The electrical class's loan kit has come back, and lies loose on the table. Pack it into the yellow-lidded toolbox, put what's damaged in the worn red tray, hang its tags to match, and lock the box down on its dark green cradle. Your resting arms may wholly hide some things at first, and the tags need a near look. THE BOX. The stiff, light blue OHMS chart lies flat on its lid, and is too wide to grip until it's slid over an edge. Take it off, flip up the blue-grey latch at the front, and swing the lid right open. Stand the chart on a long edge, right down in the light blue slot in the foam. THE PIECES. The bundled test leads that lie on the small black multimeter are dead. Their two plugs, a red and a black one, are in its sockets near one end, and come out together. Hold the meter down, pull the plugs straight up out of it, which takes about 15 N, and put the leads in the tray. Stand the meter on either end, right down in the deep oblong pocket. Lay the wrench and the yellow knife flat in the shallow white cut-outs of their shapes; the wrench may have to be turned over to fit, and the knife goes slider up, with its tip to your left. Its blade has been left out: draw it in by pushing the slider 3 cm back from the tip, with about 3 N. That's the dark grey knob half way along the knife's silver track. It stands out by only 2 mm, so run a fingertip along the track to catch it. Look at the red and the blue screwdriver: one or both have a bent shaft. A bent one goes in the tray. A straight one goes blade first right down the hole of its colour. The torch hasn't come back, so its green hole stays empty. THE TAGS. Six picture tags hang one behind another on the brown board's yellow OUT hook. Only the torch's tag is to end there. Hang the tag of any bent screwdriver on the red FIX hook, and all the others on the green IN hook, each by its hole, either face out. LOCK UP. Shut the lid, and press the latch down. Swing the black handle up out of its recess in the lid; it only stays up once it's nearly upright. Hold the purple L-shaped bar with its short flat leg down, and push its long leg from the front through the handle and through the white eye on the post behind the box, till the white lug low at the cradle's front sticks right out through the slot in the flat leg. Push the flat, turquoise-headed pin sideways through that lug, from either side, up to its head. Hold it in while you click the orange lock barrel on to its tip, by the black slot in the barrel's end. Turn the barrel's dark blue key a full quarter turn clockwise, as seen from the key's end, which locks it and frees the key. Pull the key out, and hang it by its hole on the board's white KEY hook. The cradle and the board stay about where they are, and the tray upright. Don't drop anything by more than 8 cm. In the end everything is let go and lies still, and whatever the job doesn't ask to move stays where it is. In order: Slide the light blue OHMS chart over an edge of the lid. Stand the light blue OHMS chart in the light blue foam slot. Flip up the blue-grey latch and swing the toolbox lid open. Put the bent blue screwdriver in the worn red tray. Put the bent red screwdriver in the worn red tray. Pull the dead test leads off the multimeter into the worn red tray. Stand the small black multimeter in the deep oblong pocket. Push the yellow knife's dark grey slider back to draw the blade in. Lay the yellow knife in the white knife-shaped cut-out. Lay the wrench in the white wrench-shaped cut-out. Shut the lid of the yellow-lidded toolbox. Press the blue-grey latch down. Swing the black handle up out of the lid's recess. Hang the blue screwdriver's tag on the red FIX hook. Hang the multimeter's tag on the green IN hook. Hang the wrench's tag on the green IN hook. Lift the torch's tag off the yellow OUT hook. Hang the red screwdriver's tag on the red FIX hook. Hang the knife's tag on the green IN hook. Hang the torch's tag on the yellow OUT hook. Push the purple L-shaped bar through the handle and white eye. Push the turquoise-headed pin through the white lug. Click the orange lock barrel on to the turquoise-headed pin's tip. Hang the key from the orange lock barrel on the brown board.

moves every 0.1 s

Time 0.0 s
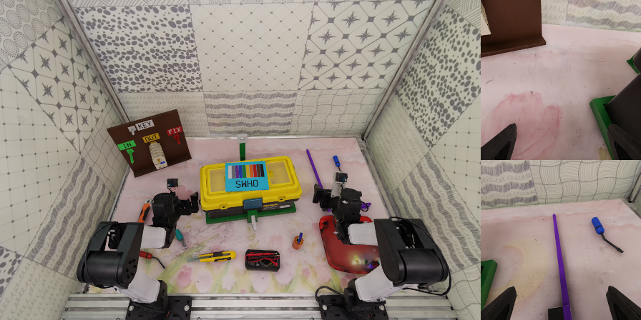C551 R582704374500537593600507497093 L442709369514547587599488490093

L500488500500500500460
L500476499500500500460
L500453500500500500476
L500436502
L501434500
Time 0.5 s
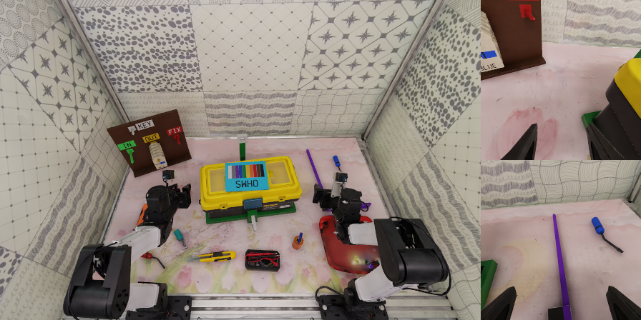C551 R582704374500537593600507497093 L442692371515541590599489489051

L503444495494500500500
L511463493488499501500
L517471494485499502500
L527479497484498502500
L530483499483496502500
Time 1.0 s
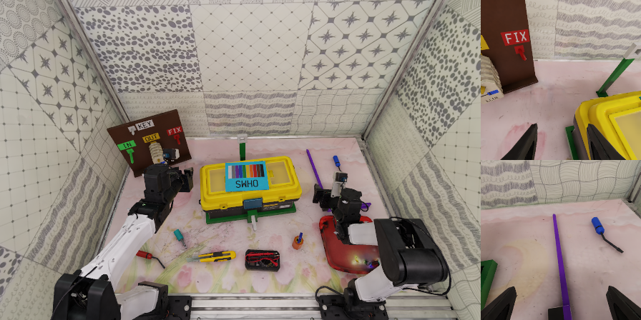C551 R582704374500537593600507497093 L450670372517545588599490487051

L534496501482494503500
L533505503481493504500
L528510502483492504500
L527509503484491504500
L528506503486491504500
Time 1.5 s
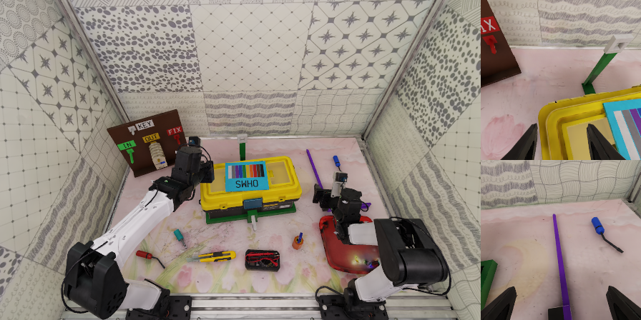C551 R582704374500537593600507497093 L468669375513561578599491490051

L532504505486492504500
L532504505486492504500
L532505504486492505500
L531506503486492505500
L531507501485493506500
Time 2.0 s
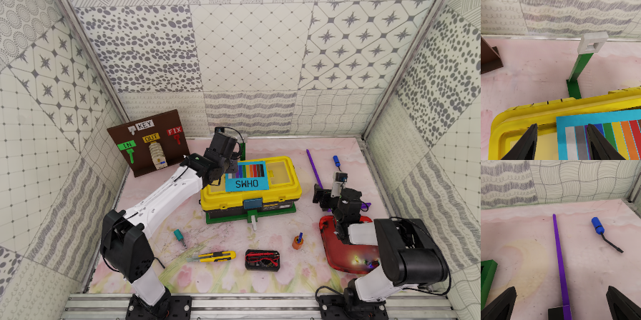C551 R582704374500537593600507497093 L486668380508571569600493495051

L526507500486493506500
L520508498487494506500
L513509496488494506500
L506509495490495505500
L504508495491495505500
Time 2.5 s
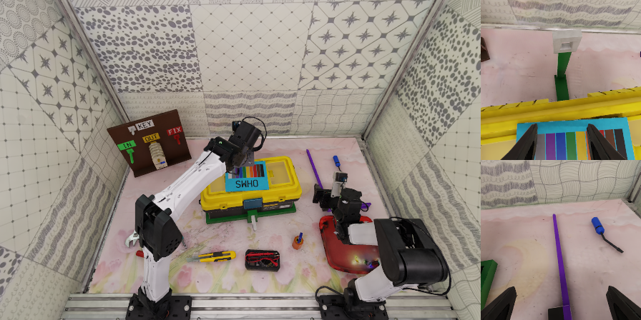C551 R582704374500537593600507497093 L497668382505579561600495499051

L502507494492496505500
L504506496493496505500
L503507495494497505500
L502508495494497505500
L501507495494497505500
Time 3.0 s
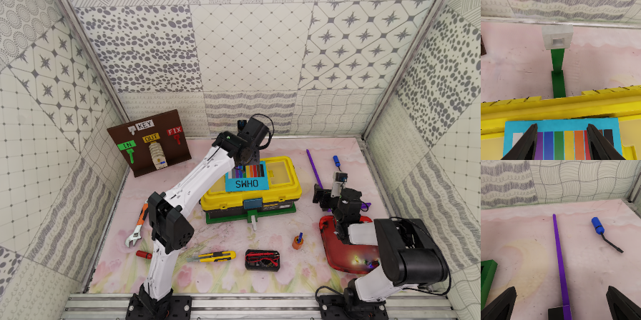C551 R582704374500537593600507497093 L502668383503582558600496500051

L501506497495497505500
L499506496496498504500
L496508494496498505500
L494507494496498504500
L495506496497498504500
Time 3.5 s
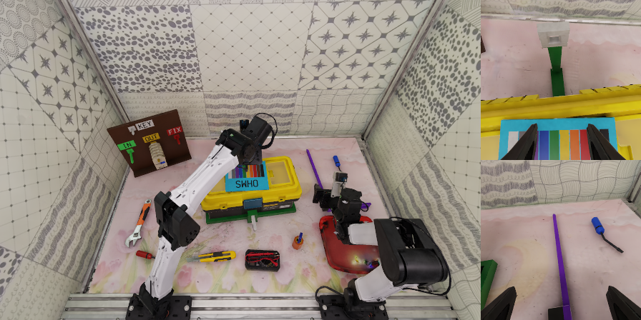C551 R582704374500537593600507497093 L503668383501583556600498501051

L496505497498498503500
L496506497498498503500
L497505498498498503500
L498504499
L498502499
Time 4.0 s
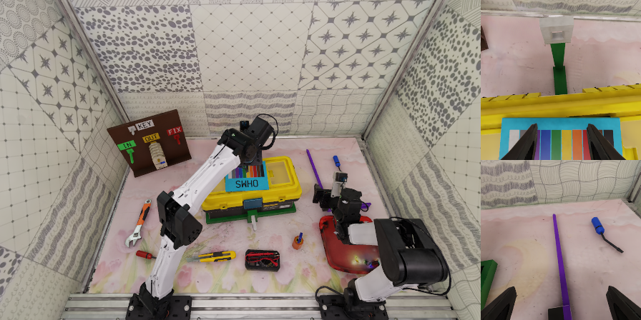C551 R582704374500537593600507497093 L502670382498584554600500503051

L498501499
L499499499
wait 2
L499503507
L499506513
L500508517
